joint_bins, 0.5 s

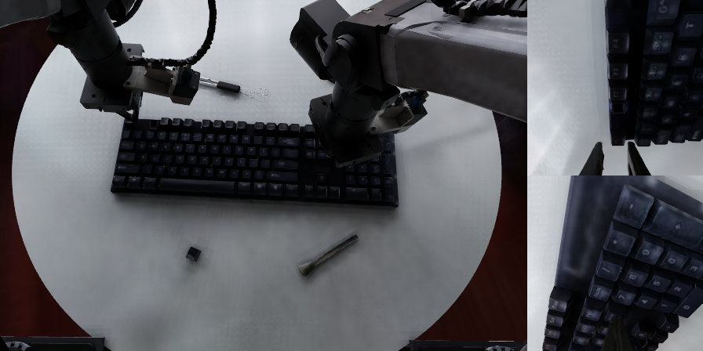R joints 33 113 80 -57 0 105, 301 -114 42, -1 0 -100, -95 -32 1, 0. L joints -18 118 90 -63 0 75, 367 195 58, -1 1 -100, -100 5 1, 23. Camera 59 -8 549, 38 0 -93, 1 -100 0

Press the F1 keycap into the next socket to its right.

128 128 128 128 128 128 0 133 127 118 137 128 134 60
